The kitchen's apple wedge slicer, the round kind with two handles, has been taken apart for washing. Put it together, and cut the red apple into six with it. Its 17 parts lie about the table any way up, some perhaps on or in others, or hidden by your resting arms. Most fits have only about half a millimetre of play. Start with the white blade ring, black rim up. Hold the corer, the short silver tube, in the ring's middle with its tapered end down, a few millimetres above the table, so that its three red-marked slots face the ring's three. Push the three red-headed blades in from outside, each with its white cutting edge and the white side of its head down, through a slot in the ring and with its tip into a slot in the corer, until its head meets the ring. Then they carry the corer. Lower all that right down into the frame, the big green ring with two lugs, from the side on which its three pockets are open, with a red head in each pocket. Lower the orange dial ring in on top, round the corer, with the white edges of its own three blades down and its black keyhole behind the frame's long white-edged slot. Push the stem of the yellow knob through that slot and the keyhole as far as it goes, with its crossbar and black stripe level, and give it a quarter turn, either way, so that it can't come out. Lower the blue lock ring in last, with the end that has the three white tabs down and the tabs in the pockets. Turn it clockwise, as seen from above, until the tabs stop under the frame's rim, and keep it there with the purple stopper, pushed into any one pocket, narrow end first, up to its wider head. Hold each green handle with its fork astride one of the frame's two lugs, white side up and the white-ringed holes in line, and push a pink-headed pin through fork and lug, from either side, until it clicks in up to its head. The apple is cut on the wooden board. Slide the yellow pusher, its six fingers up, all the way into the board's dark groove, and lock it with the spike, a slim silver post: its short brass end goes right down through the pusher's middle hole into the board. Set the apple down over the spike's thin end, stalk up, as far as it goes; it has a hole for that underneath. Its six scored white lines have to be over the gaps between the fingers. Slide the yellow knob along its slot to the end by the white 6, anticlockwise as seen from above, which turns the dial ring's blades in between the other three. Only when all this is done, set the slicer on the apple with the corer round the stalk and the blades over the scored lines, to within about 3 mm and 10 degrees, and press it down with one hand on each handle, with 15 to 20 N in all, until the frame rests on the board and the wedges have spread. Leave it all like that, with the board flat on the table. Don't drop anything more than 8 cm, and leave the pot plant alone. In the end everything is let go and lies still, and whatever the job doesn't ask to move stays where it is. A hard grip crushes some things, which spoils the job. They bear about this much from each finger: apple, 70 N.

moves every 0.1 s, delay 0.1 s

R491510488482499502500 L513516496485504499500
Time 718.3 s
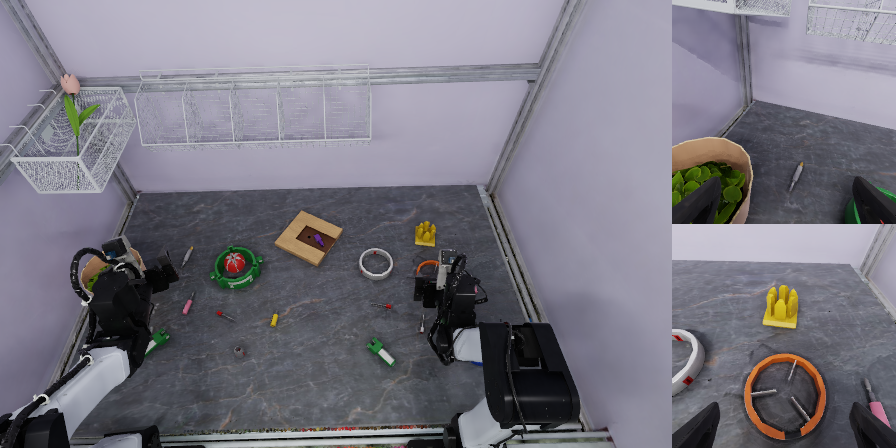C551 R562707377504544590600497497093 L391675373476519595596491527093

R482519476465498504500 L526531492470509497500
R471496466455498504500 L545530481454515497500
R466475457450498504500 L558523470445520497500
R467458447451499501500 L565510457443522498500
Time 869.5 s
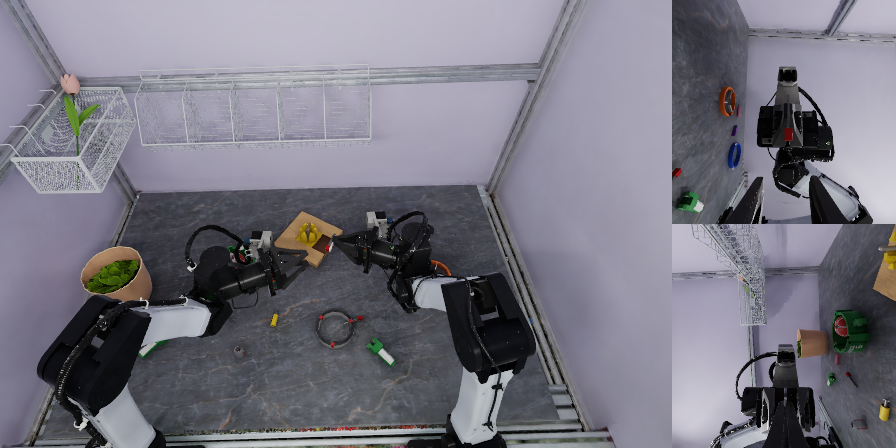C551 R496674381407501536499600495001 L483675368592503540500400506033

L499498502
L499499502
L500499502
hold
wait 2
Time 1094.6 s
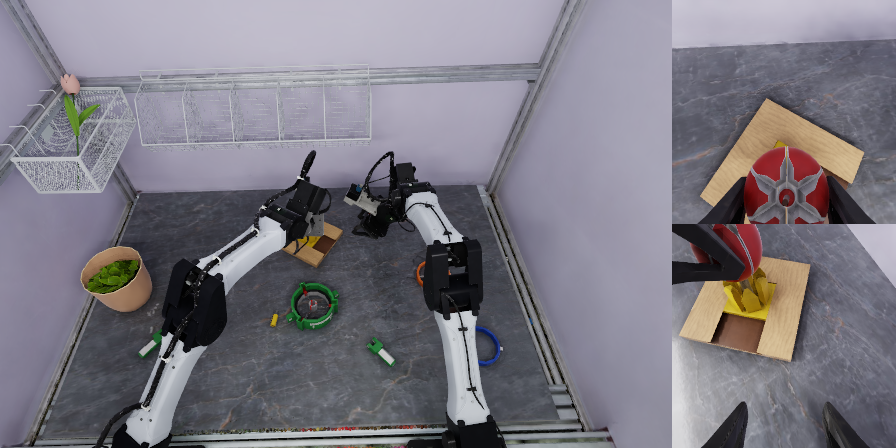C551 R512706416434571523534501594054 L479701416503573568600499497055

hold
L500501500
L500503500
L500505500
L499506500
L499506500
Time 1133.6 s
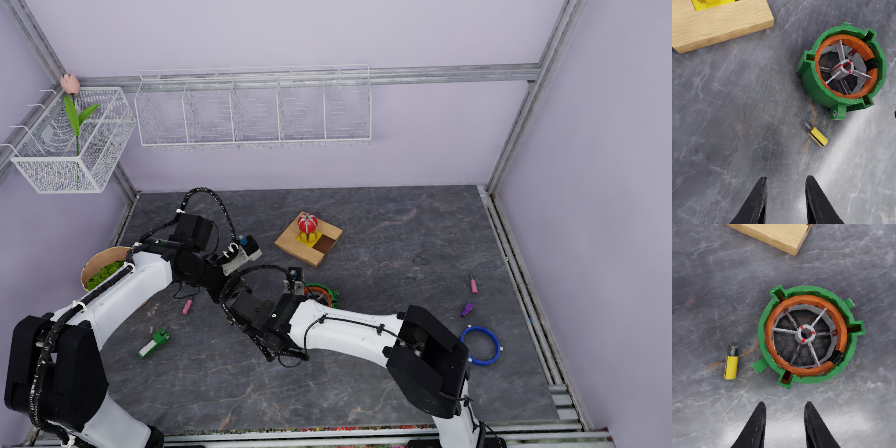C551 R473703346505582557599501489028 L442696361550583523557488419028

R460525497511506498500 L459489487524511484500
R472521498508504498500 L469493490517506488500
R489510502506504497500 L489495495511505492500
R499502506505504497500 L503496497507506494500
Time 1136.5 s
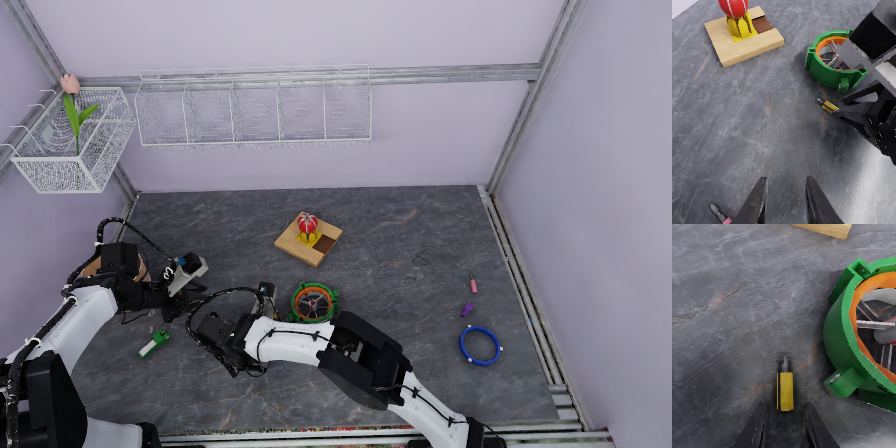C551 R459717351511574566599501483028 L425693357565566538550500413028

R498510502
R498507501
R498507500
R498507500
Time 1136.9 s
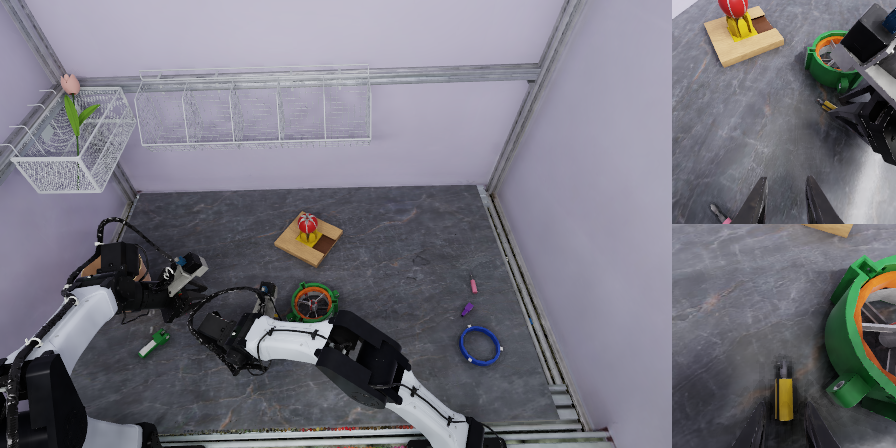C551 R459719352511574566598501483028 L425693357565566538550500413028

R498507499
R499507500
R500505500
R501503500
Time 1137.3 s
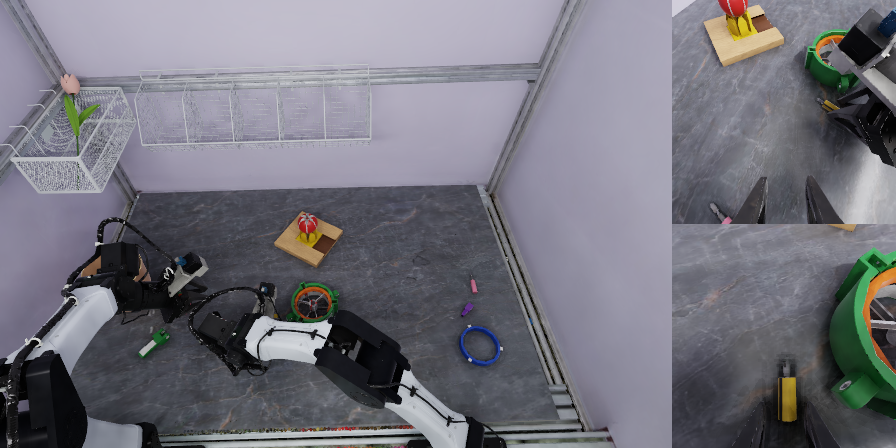C551 R459720351510575565599501483028 L425693356565566538550500413028

hold
hold
hold
R500499500500500500471
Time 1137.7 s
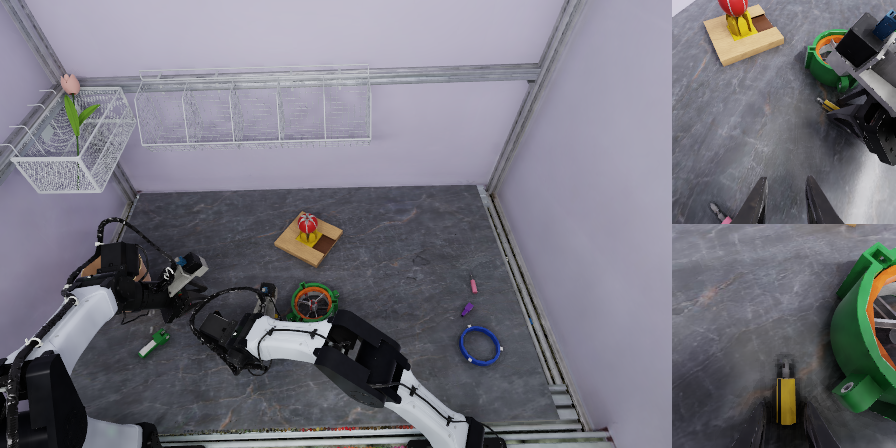C551 R459721352510576564599501484028 L425693356565566538550500413028

R500499500500500500471
R500499500500500500489
R500499500500500500489
R500499500500501500489
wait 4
R502489499500500499490
R504478498500500498490
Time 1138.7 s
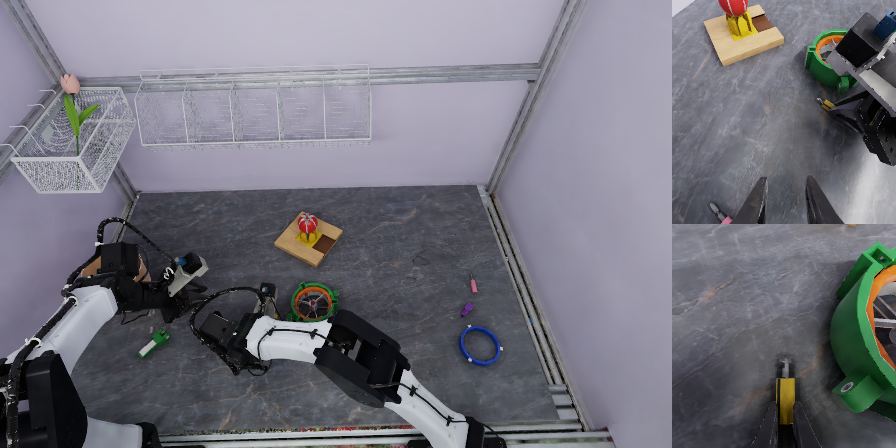C551 R459721351510576564599500484012 L425693356565566538550500413028

R505462499501493495490
R506446501502487493490
R513432502506474488490 L508504506502498500500
R519423503509465485490 L517509511503496501500
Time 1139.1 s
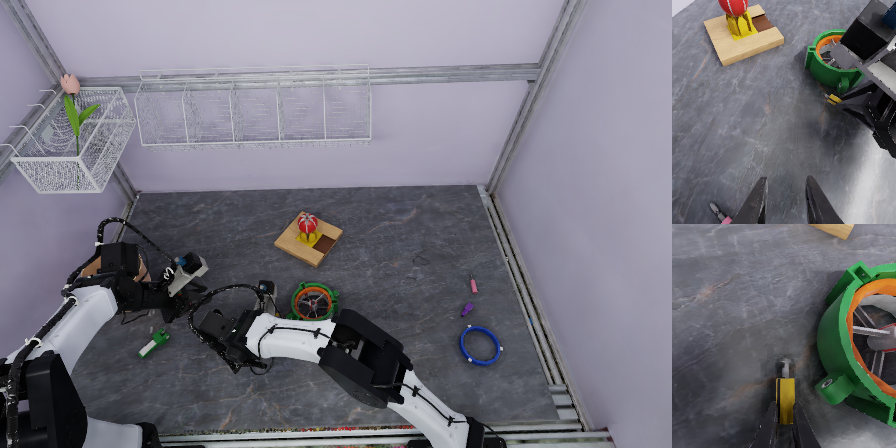C551 R461715351512576564599492491012 L426693357565566538550500414028

R531432502514459480490 L534516514506495500500
R533443504517457477490 L545518516509493499500
R536463503520459476490 L554515513511492495500
R535475503522461476490 L559509512514492492500
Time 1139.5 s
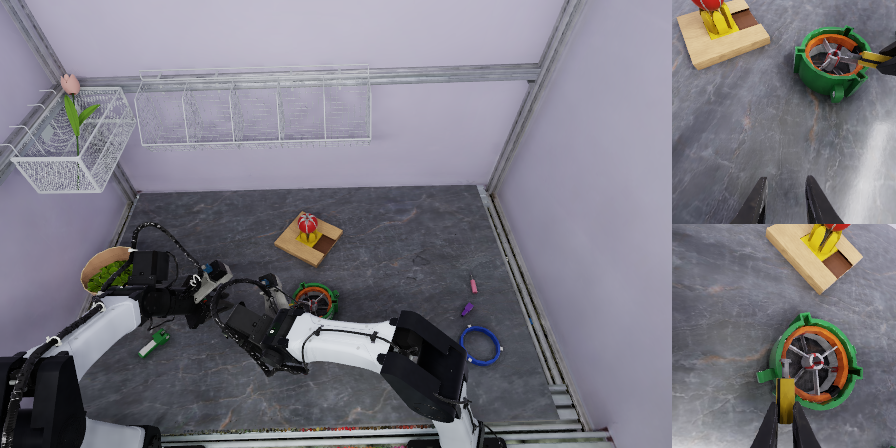C551 R475700348502571570592471527012 L439702355565567536549499413028

R535489501523466479490 L556506506513493490500
R533496501524470482490 L553504501511494488500
R528505501522476486490 L538508497507496491500
R524511501520481489490 L527511493503498494500
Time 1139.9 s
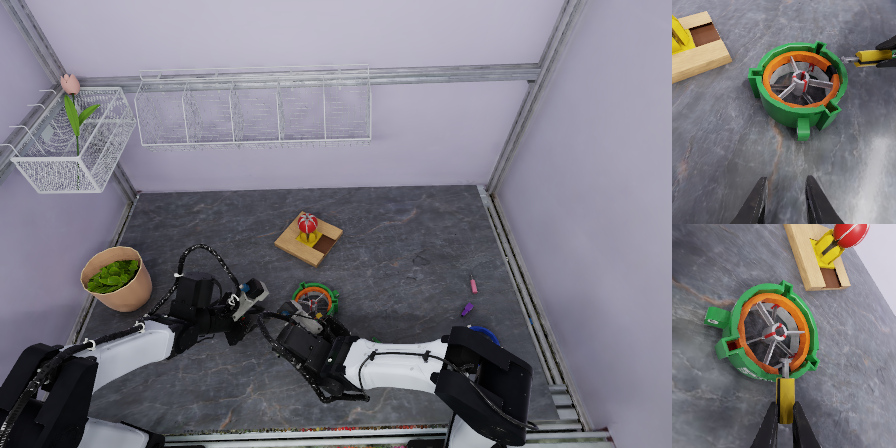C551 R492706344494563578565443551012 L458709350570561538548499412028

R519513500514487493490 L513503500504497496500
R517513499510492495490 L506497505505497497500
R505500503508496501490 L501494509505497497500
R497493505507498504490 L500495508504498498500
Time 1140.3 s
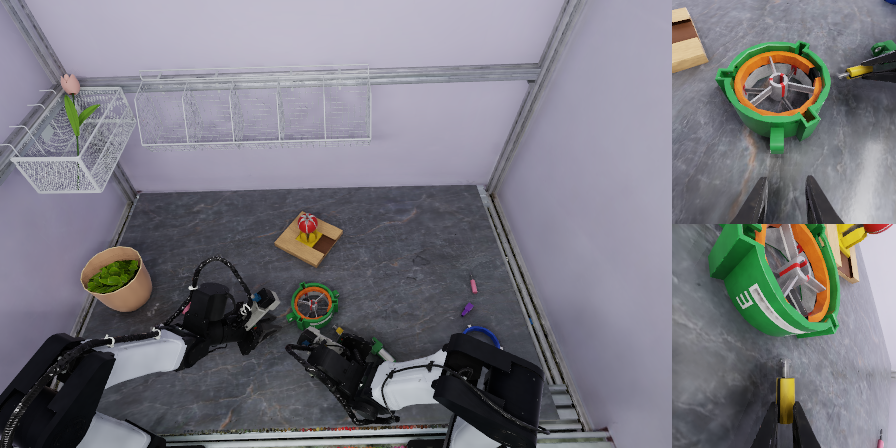C551 R503717341493559581546430555012 L463712347571559538549497413028

R493488506506500506490 L500497506504498499500
R495489506506500505490 L499497505503498499500
R497491505505501504490 L499498504503499499500
R497491504504501504490 L499499502
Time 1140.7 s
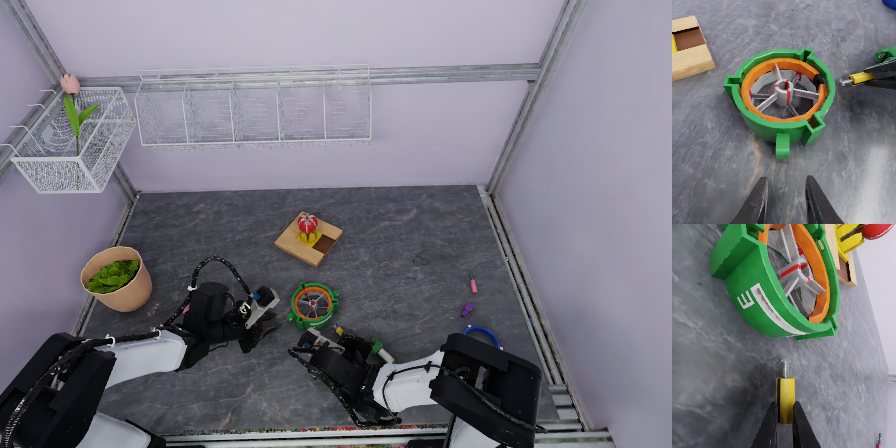C551 R503716342491556582546429554012 L464711349572557540550498413028

R498493503503501504490
R499495502502500503490
R500496501
R500497501
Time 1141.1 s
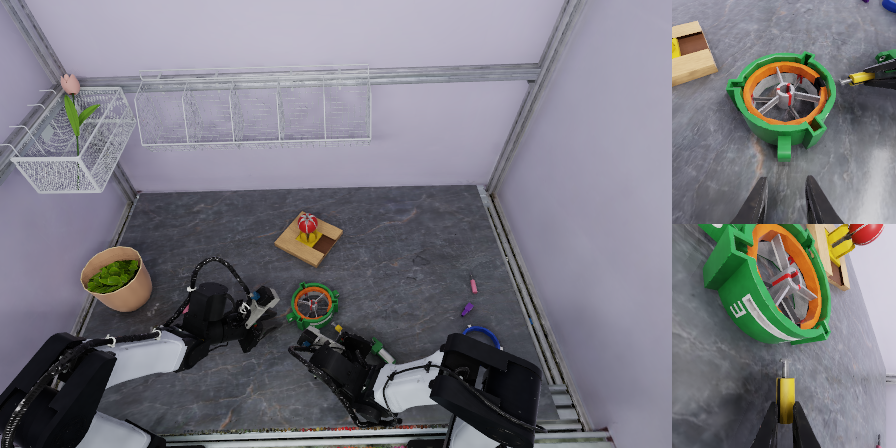C551 R502715342490554583548429552012 L464711349572556541550499413028

R499497501
R499497500
R499497500
R499498500
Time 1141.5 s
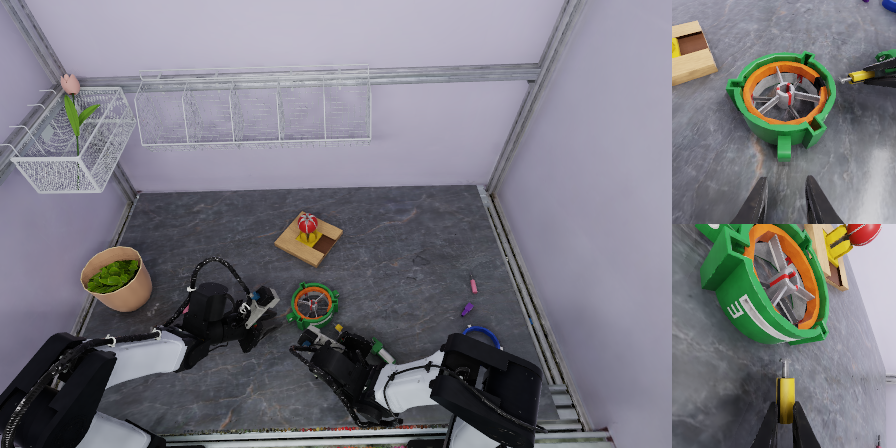C551 R502715343490554584548429551011 L464711349572556541550499413028

hold
hold
hold
L507504506501500500500
L513507512502500500500
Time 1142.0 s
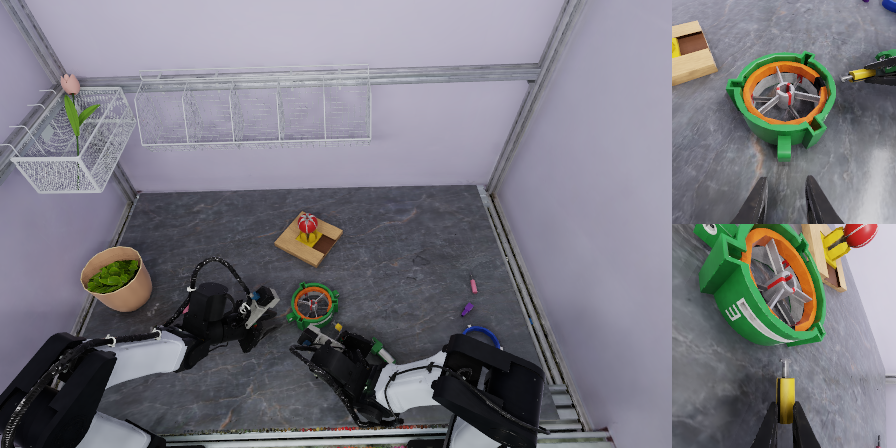C551 R502714343489553584549429551012 L464711349572556541550499413028

L516509515
L519502516503499499500
L518496517504499498500
L517496515504499498500
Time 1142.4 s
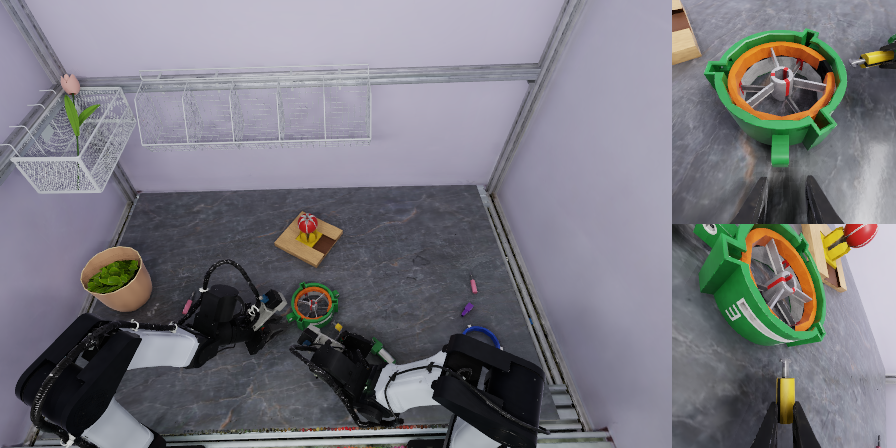C551 R502714343489553584549429551012 L467718350571559538549498413028

L512496512503499498500
L509494509
L506491509503499498500
L506490509503499498500
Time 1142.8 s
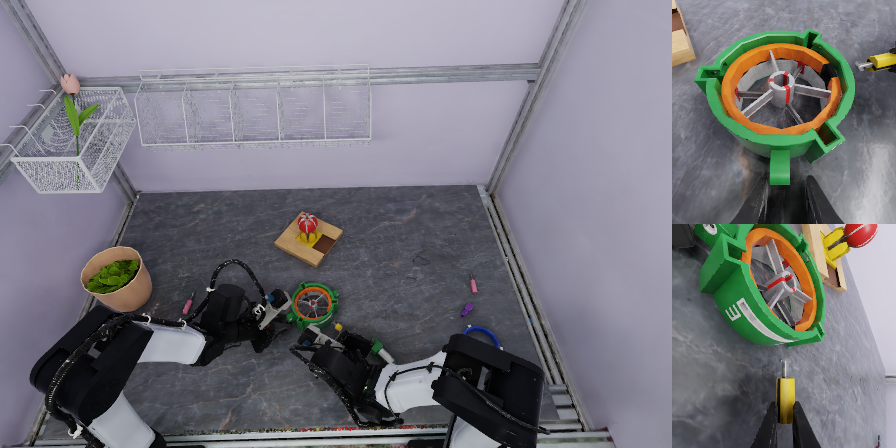C551 R502714343489553584549429551012 L469719351571559538549498413028

L506490508503499498500
L506490508503499498500
L505492506
L503495504
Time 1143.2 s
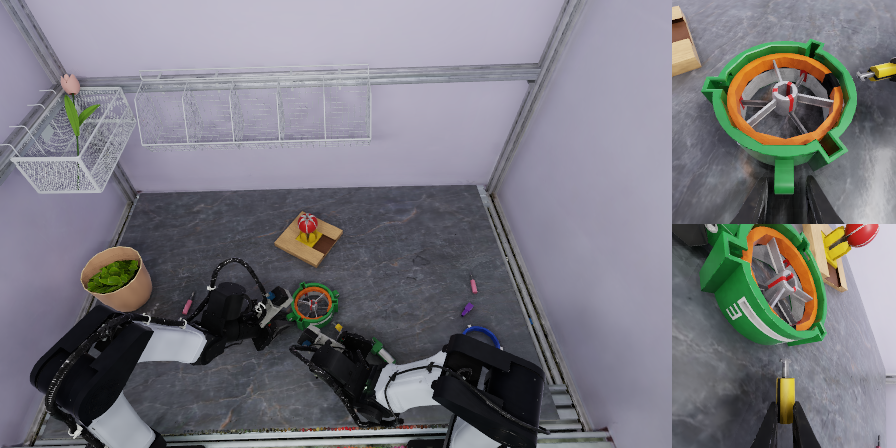C551 R502714343490553584549429551012 L470718352571558540549499413028

L501498502
hold
hold
hold
L500500500500501500471
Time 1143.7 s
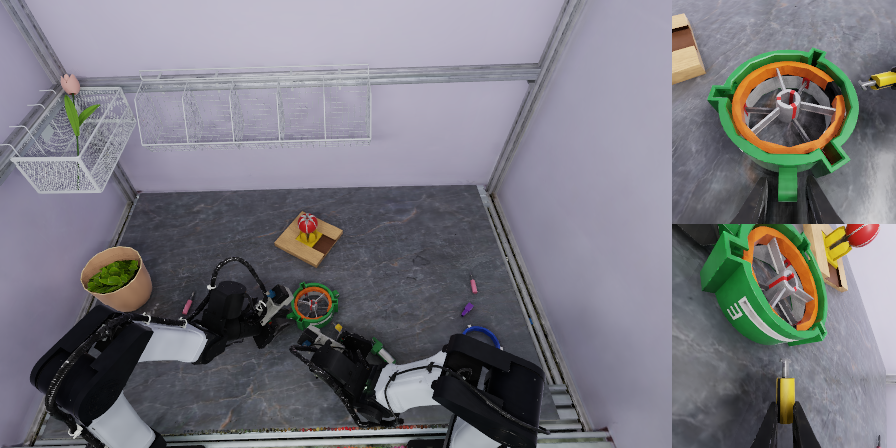C551 R502714343489554584549429551012 L470717353571557541550500413028

L500500500500501500472
L500500500500500501489
L500500500500501500489
L500500500500500500489
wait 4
R498501502500502500490
R496502504499504500490
R495502505499504500490
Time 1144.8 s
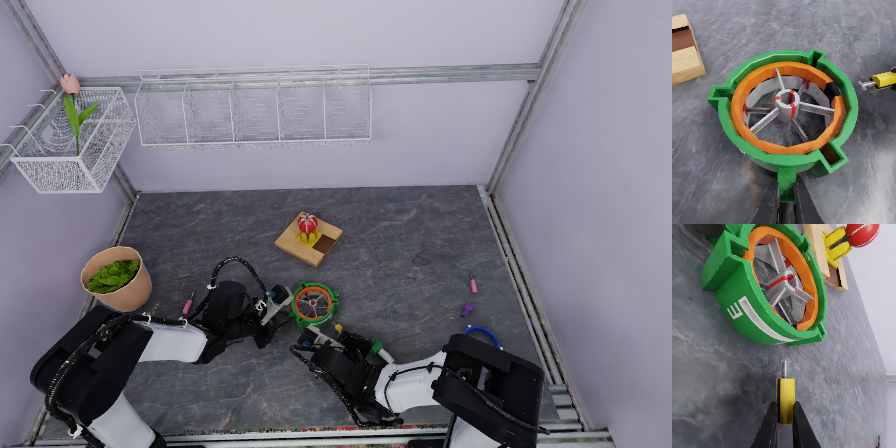C551 R502714343489554584548429551012 L470717353571557541550500413012

R496503504499503500490
R500504503
R501504504
R500503503
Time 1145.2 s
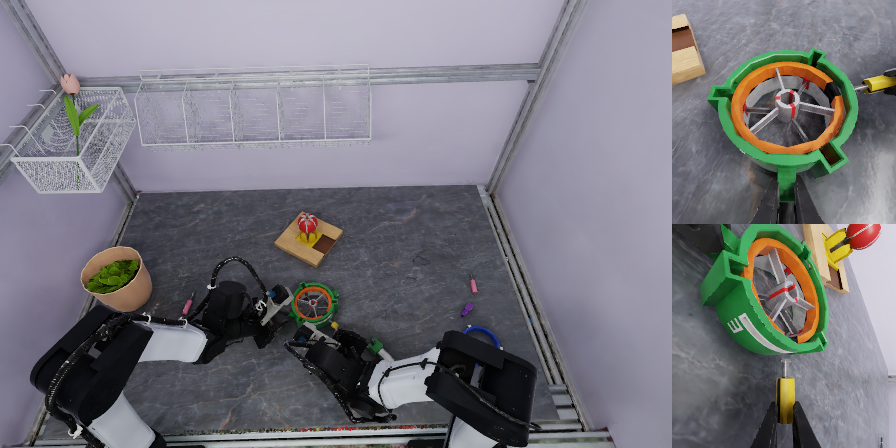C551 R500714344490554583550430551012 L470717353571557541550500413012

R500502502
R500502501
R500503501
R500503501
hold
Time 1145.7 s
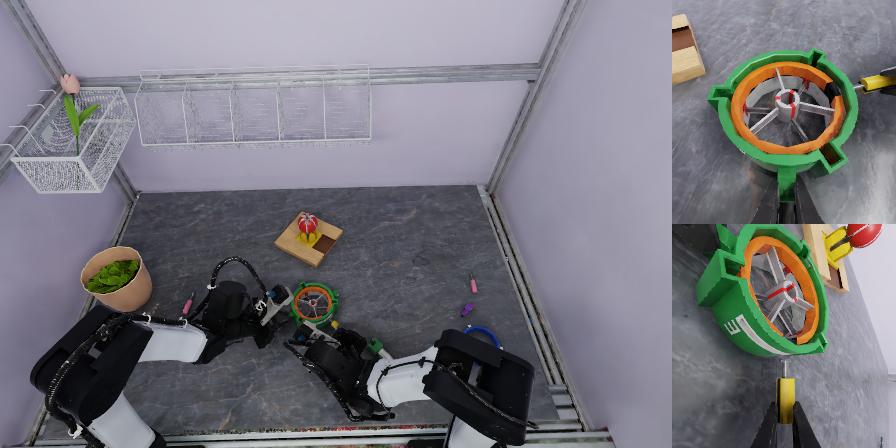C551 R500715345491555583550430551012 L470717353571557541550500413012

hold
hold
hold
R500499501
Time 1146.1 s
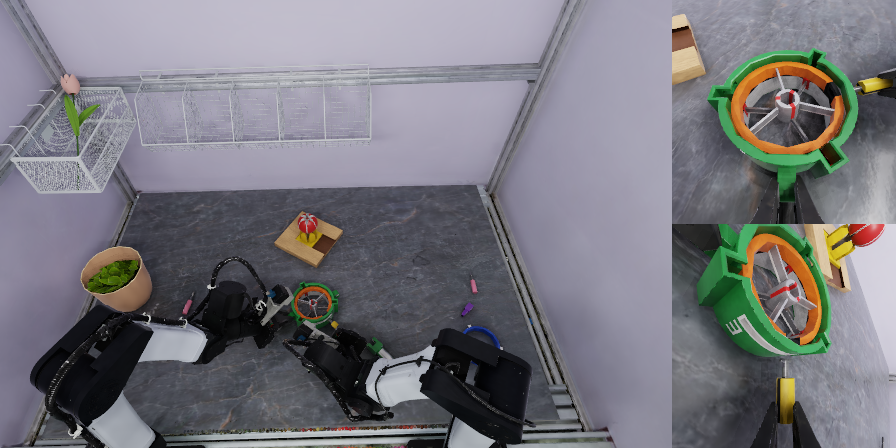C551 R500715345492555583550430551012 L470717353571557541550500413012

R500499502
R499499503
R499499503
R497499503
R496499503
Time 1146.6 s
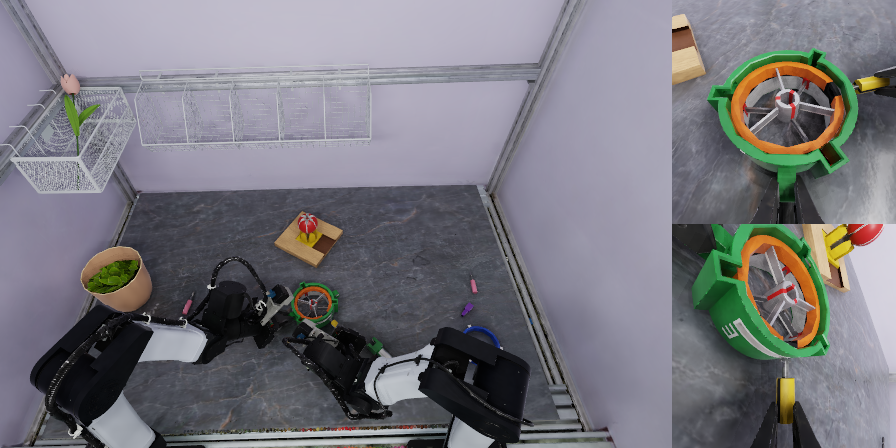C551 R499715345492555583551430551012 L470717353571557541550500413012

R496500504
R496500504
R496500504
R495500503
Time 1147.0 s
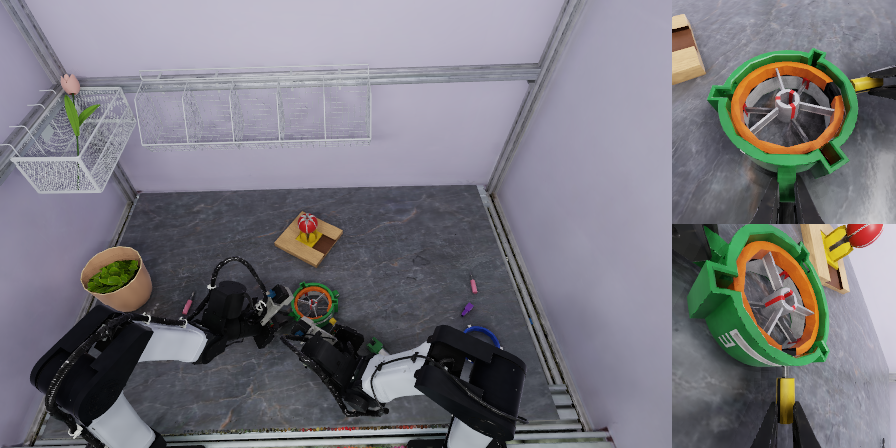C551 R498715347493555583551430550012 L470717353571557541550500413012

R495499503
R494499504
R494499503
R495499502
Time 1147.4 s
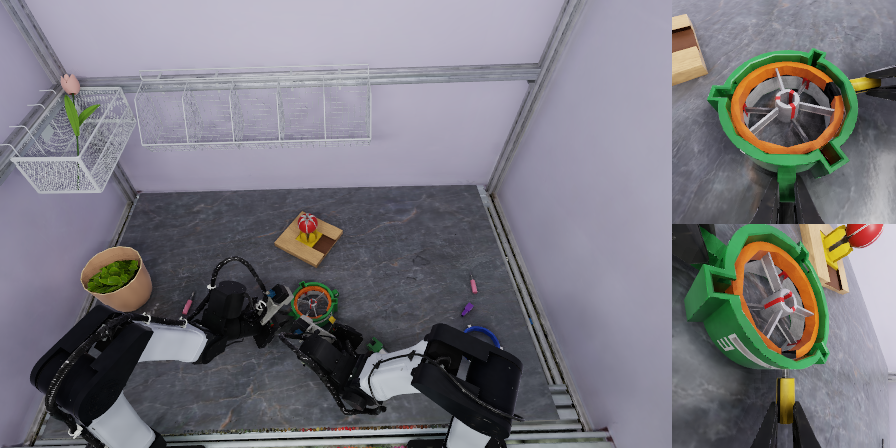C551 R498715348493554584551430550012 L470717354571557542551500414012

R495499501 L501500498
R495499501 L501500498
R495499501 L501500498
R495499501 L501500498
R495499501 L501500498
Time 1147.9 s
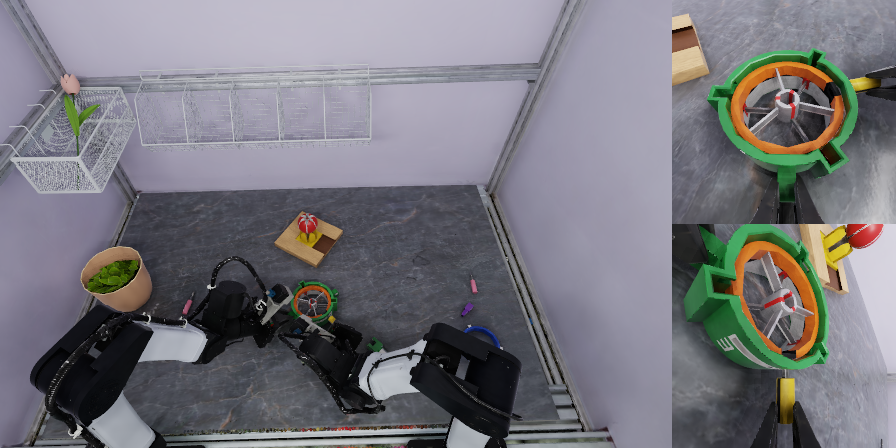C551 R498715348494554584551430550012 L470717354571557542551500414012

R495499501 L501500498
R496499500 L501500497
R496499500 L501500497
R497499500 L502500497
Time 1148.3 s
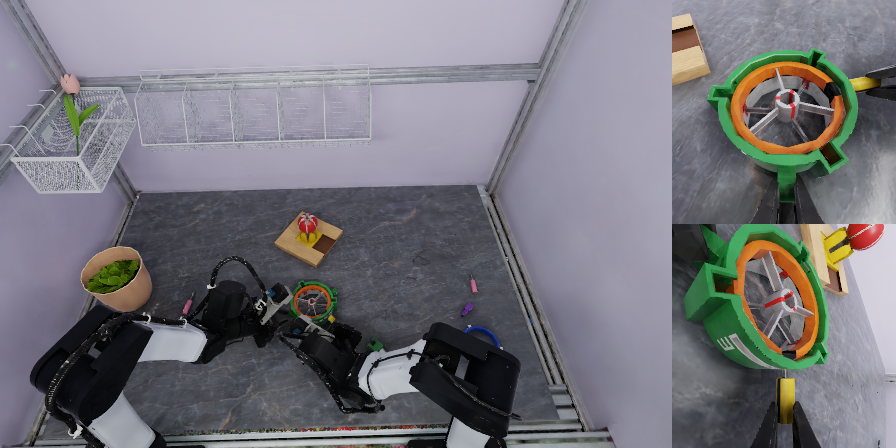C551 R498715348494554584550429550012 L470717354570557542551500414012

R500500500500500500490 L502500497
L501500497
L501500497
L501500497
R501500498 L501500498
R502500497 L501500498
R502500495 L501500498
R503500494 L501500498
R503500494 L501500498
R502501495 L501500498
R502501495 L501500498
R502501495 L501500498
R502501494 L501500498
R502501494 L501500498
R502501494 L501500498
R502501495 L501500498
R502501495
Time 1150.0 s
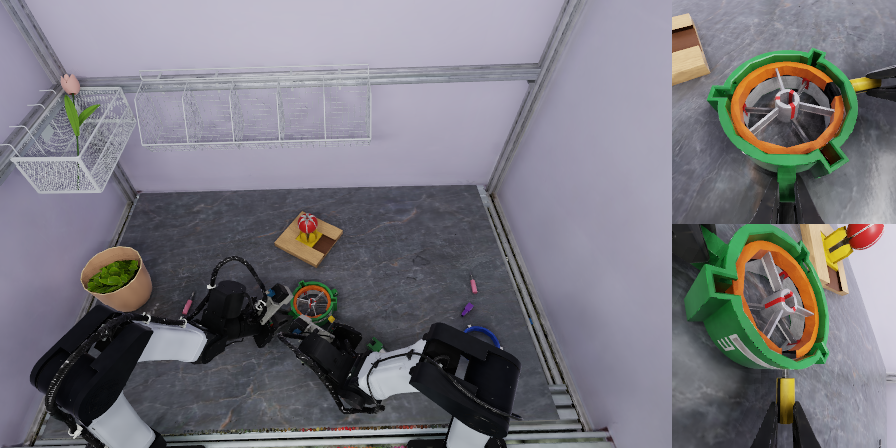C551 R498715348494554584550429550012 L470717354571557542551500414012

R502501496
R502501497
R502501498
R504501500 L499500502
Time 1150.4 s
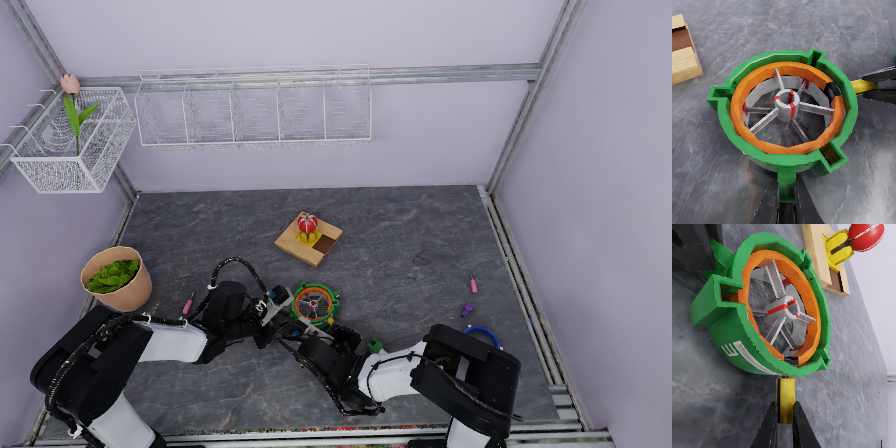C551 R497715347493555584550430550012 L471717353572557540549500413012

R504501500 L497500504
R504501501 L497500504
R504501501 L497500504
R504501501 L497500504
R504501501 L497500504
R503501501 L497500503
R502501500 L498500503
L498500503
L498500503
R502500500 L498500503
L498500503
L498500503
L498500503
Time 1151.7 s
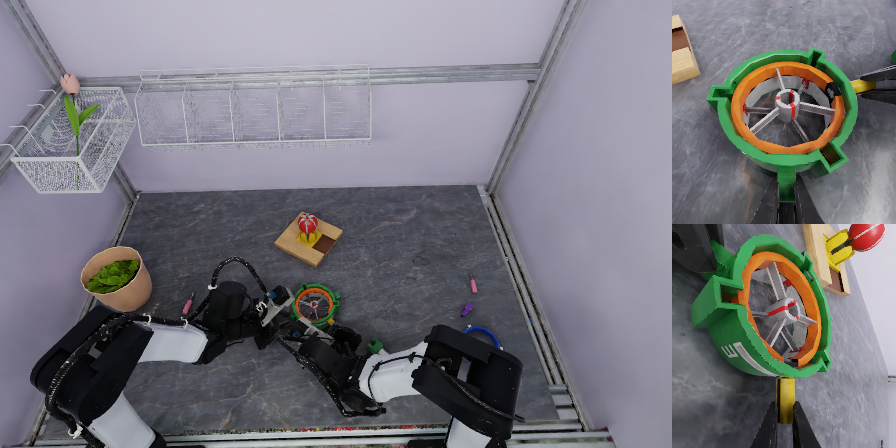C551 R497715347493555583550430550012 L471717353572557539548499412012

L498500503
R498499503500494499490 L498500503
R494497505501488500490 L498500503
R494497507501485501490 L498500503
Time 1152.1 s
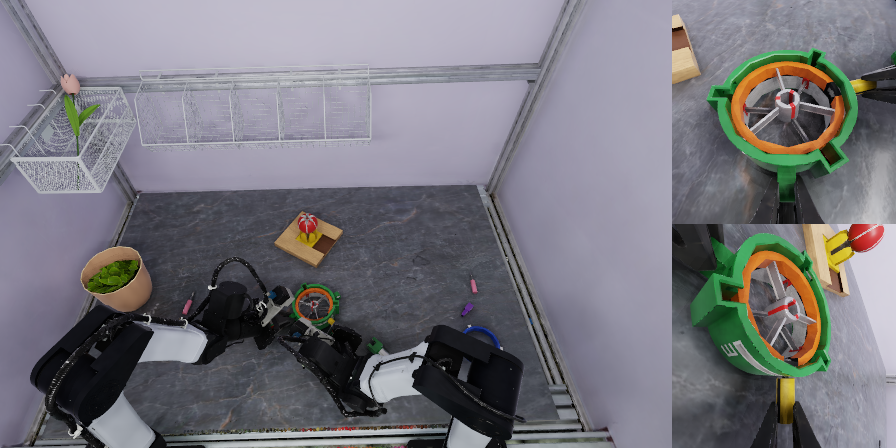C551 R498715347492554584548429551012 L471717353572557540549499413012

R494497508501484501490 L498500503
R493497508501484501490
R493497507501484501490
R493497506500484502490
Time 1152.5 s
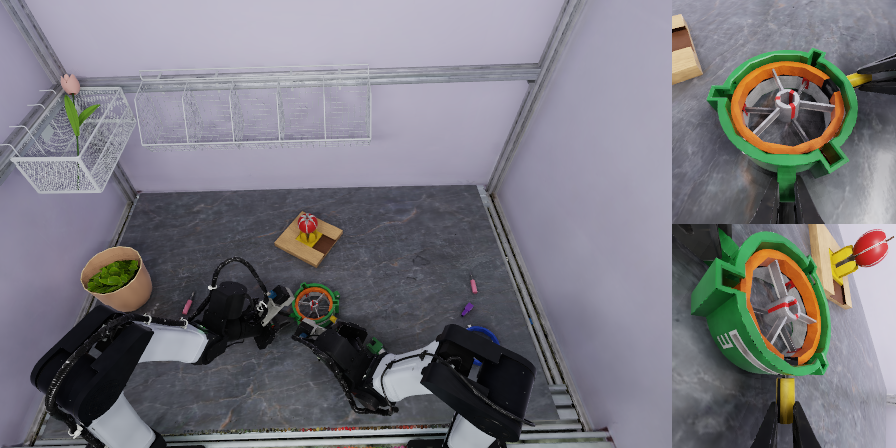C551 R499715349482554582541428556012 L471717353572557540550499413012

R494498505500483502490
R498499506500486501490
R501500507500489501490
R500500505500492501490
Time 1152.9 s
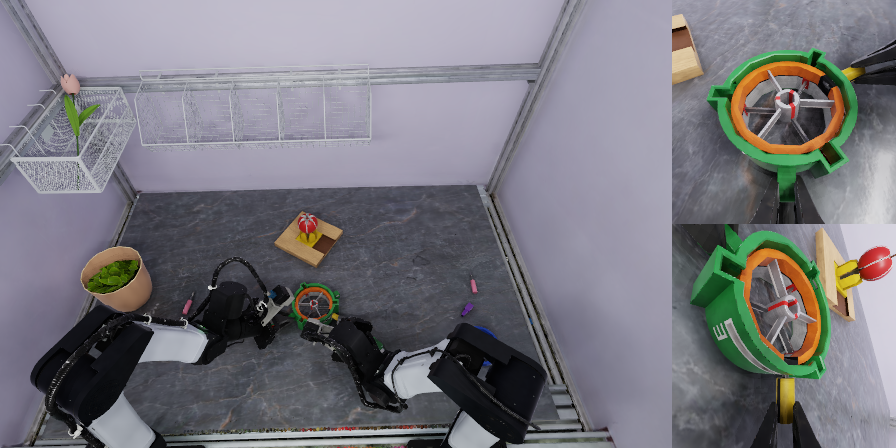C551 R500715350474554580536429560012 L471717353571557541550500413012

R498500503500495501490
R498500502500497500490
R499500502
R499500502
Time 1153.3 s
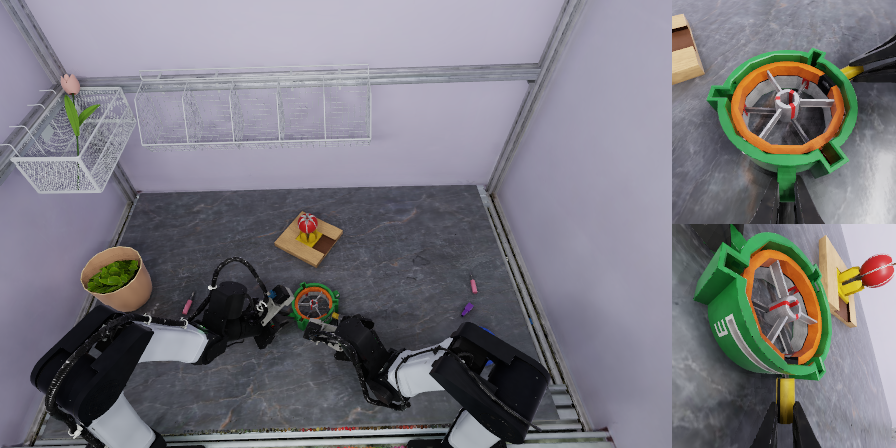C551 R501715351469554578532429562012 L471717353571557541550500413012

R499500502
hold
hold
hold
